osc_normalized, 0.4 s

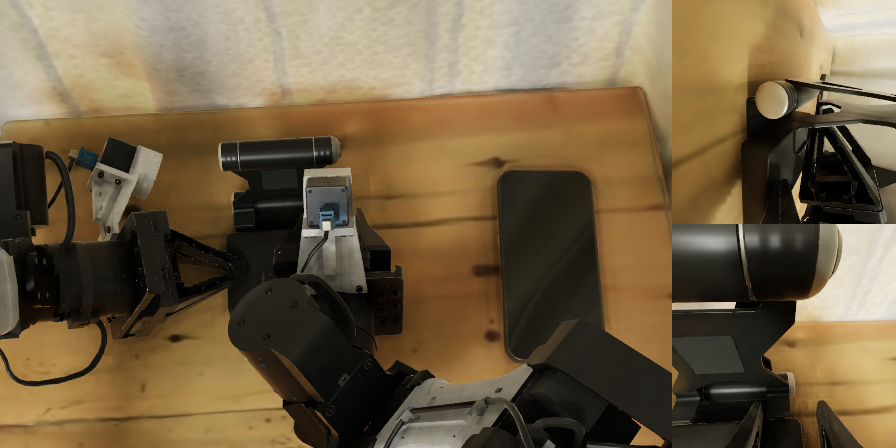R 375 5 38, 92 -4 -39, -4 -100 2, 40. L 346 88 30, 17 -89 -43, 6 -42 90, 0. Camera 55 23 807, 39 -2 -92, -6 -100 0

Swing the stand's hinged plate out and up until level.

[0.027, 0.000, -0.015, 0.003, -0.012, 0.002, 0.16, 0.000, 0.001, 0.001, 0.000, 0.000, 0.000, 1.00]
